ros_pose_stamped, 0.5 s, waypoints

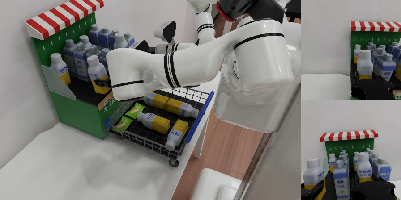R 452 -64 303, 96 0 -27, 0 -100 0, 45. L 449 104 293, 93 -3 -37, -3 -100 1, 46. Camera 6 646 783, 33 -68 -65, -90 -44 0
right_pose: {position: {x: 0.4523, y: -0.0644, z: 0.3028}, orientation: {x: -0.798, y: 0.002, z: -0.602, w: 0.001}}
right_gripper: {position: 0.0452}
left_pose: {position: {x: 0.4494, y: 0.1037, z: 0.2926}, orientation: {x: 0.829, y: -0.008, z: 0.559, w: 0.013}}
left_gripper: {position: 0.0456}

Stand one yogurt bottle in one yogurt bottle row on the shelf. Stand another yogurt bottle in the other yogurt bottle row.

right_pose: {position: {x: 0.5269, y: -0.0631, z: 0.2813}, orientation: {x: -0.765, y: 0.005, z: -0.644, w: 0.001}}
right_gripper: {position: 0.0000}
left_pose: {position: {x: 0.5360, y: 0.1006, z: 0.2797}, orientation: {x: 0.765, y: -0.006, z: 0.644, w: -0.005}}
left_gripper: {position: 0.0000}
